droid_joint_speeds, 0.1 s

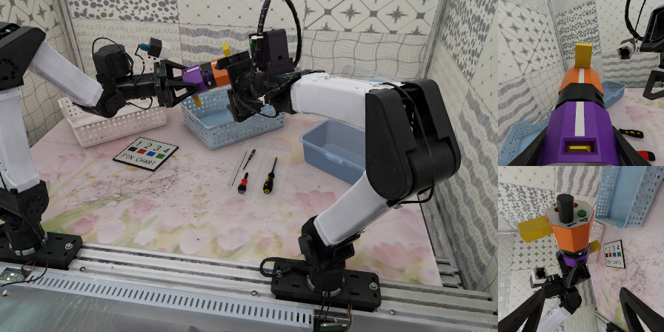R joints 38 61 47 -5 -6 82, 286 -63 278, 68 66 -33, -18 -29 -94, 86. L joints -19 98 47 55 52 10, 370 40 250, 33 -94 5, -92 -33 -20, 64. Camera -486 -237 638, 80 13 -59, 16 -99 0

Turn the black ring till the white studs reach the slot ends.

[0.35, 0.34, -0.11, 0.65, 0.60, -0.18, 0.08, 0.02, 0.00, 0.02, -0.01, 0.04, 0.00, 0.47]
